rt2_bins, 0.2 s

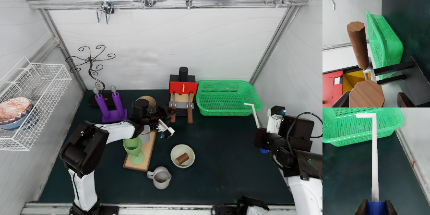R 243 -361 262, 73 -18 -66, -24 -97 0, 22. L 412 -35 159, 36 -90 -24, 2 26 -96, 55. Camera -78 14 792, 65 1 -76, 1 -100 -1

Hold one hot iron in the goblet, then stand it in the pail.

0 128 128 128 128 128 128 255 128 128 128 128 128 128 107
